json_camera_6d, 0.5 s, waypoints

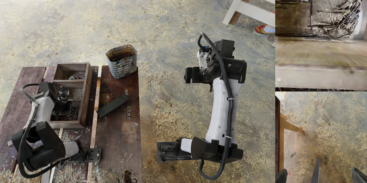R 263 -64 678, -2 0 100, 100 -1 2, 92. L -393 109 853, -1 30 95, 100 -5 3, 3. Camera 866, 0 -47 -88
{"right": {"position": [0.263, -0.064, 0.678], "rotation": [-0.011, -1.000, -0.005, 1.000, -0.011, 0.022], "gripper": 0.092}, "left": {"position": [-0.393, 0.109, 0.853], "rotation": [-0.053, -0.951, 0.304, 0.999, -0.047, 0.026], "gripper": 0.003}}

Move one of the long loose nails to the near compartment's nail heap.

{"right": {"position": [0.263, -0.065, 0.678], "rotation": [-0.011, -1.000, -0.006, 1.000, -0.011, 0.022], "gripper": 0.092}, "left": {"position": [-0.390, 0.113, 0.867], "rotation": [-0.027, -0.953, 0.303, 1.000, -0.025, 0.012], "gripper": 0.000}}
